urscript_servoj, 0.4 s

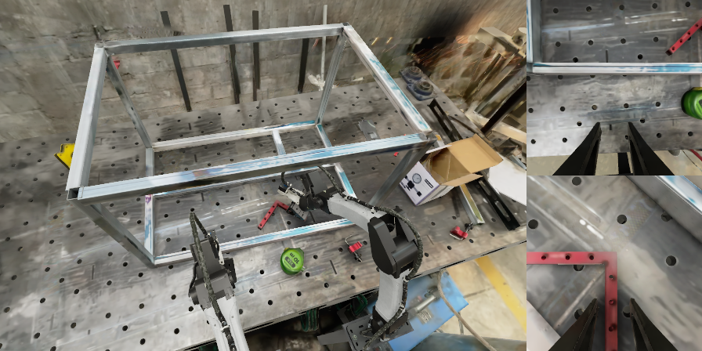R joints 9 118 78 -25 -15 -27, 463 -92 28, 38 32 -87, 64 -77 0, 41. L joints 6 72 59 -53 4 9, 287 226 148, 41 -4 -91, -8 -100 0, 36. Camera 58 188 954, 52 -20 -83, -31 -95 3
servoj([0.1599, 2.0516, 1.3697, -0.4281, -0.2572, -0.4719]) # right
rq_move(142) # right
servoj([0.0982, 1.2562, 1.0312, -0.9334, 0.0743, 0.1637]) # left
rq_move(156) # left

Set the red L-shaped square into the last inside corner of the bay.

servoj([0.1629, 2.0568, 1.3469, -0.4131, -0.2514, -0.4633]) # right
